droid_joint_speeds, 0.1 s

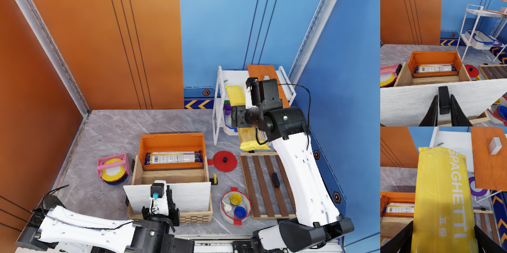R joints 14 82 107 -68 6 7, 347 -236 389, 75 6 -66, 7 -100 -1, 76. L joints -98 89 76 -80 -71 -97, 121 24 269, 95 -10 -31, -9 -99 7, 17. Camera -140 -52 891, 65 0 -76, -1 -100 -1

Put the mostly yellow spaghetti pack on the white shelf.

[-0.03, 0.02, 0.00, -0.02, -0.01, 0.00, 0.63, 0.00, 0.00, 0.00, 0.00, 0.00, 0.00, 0.89]
